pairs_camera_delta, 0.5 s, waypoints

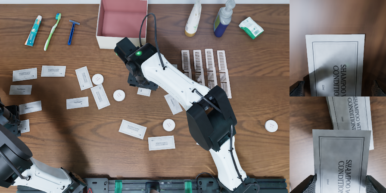R 4 -50 888, 7 18 98, 98 19 -10, 46. L -472 111 884, -17 36 92, -23 -92 32, 62. Camera 891, 1 -32 -95

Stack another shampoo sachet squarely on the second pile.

R: position x=+24 y=-44 z=+21 rotation rx=+0.4 ry=-5.4 rz=-9.9 grip=-5 | L: position x=+0 y=+1 z=+1 rotation rx=-0.1 ry=+0.1 rz=+0.0
